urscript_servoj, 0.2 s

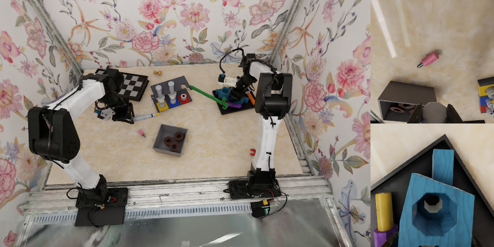R joints -5 131 102 -52 -18 -70, 476 -295 36, 18 29 -94, 91 -42 4, 67. L joints -12 98 76 -65 15 -102, 302 190 118, 0 -26 -97, 100 -1 0, 27. Camera -183 -39 834, 53 0 -85, -5 -100 -3
servoj([-0.0903, 2.2818, 1.7882, -0.9101, -0.3110, -1.2246]) # right
rq_move(73) # right
servoj([-0.2165, 1.7105, 1.3344, -1.1349, 0.2618, -1.7845]) # left
rq_move(181) # left

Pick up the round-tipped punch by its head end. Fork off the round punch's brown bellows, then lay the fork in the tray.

servoj([-0.0886, 2.2697, 1.7853, -0.9170, -0.3013, -1.2245]) # right
rq_move(71) # right
rq_move(255) # left
